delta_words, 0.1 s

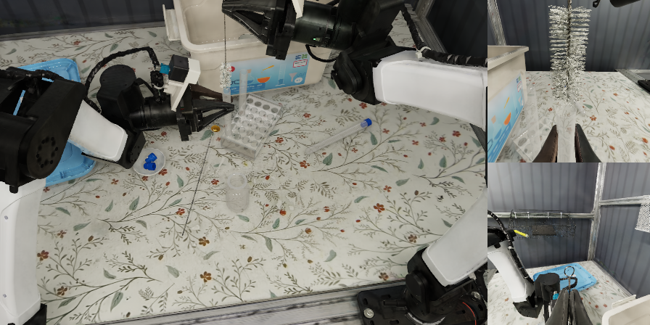R -15 380 510, -98 -13 15, 16 -3 99, 1. L -31 590 514, 99 -1 15, 15 0 -99, 14. Camera 711, 0 84 55, 100 0 0

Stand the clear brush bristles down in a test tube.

R left 2 down 24 away 2 tipnear 1 tipright 1 close 1 L right 0 close 7
